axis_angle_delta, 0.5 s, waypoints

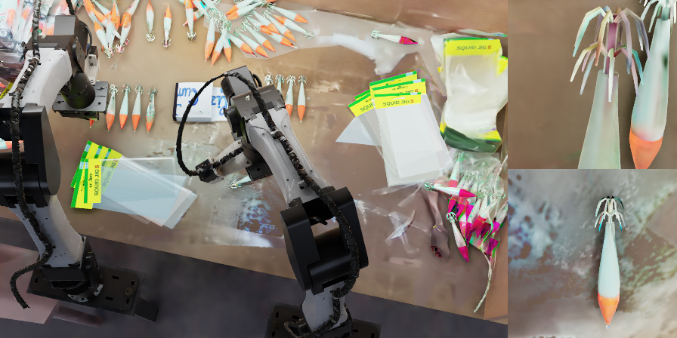R 274 -49 97, -4 -3 -100, 82 58 -5, 37. L 323 306 49, -4 -1 -100, 18 -98 0, 14. Camera -75 -114 1168, 30 6 -95, 21 -98 0

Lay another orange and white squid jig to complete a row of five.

right position: 1.3 -0.5 -7.6; rotation: 0.47 -0.88 0.02 2.5; gripper: 3.7
left position: 0.7 0.2 -2.8; rotation: 0.18 -0.80 0.57 1.9; gripper: 0.8
